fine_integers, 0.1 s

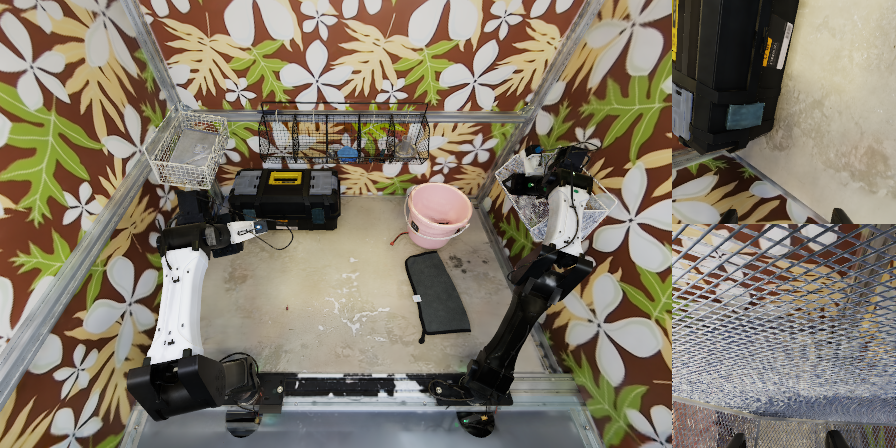R 551 -507 266, 75 9 -65, 6 -100 -6, 35. L 337 334 277, 64 -12 -76, -76 -21 -61, 45. Camera -116 65 882, 63 0 -78, 0 -100 0
55055,-50660,26584,-27834,-459,-12646,3454,33657,33423,27670,-20378,17164,-8587,4490

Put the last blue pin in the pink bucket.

55005,-50643,26212,-27868,-359,-12597,2616,33656,33429,27670,-20377,17150,-8574,4468
